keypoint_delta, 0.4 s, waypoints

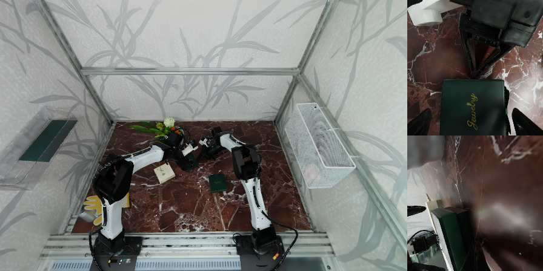R -28 891 548, -78 60 -18, 60 80 10, 0. L -84 847 521, 46 84 29, 53 0 -85, 95. Camera 905, 0 77 63, 100 0 0

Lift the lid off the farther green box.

R497499503500499498499499499 L502518498503500497497500504
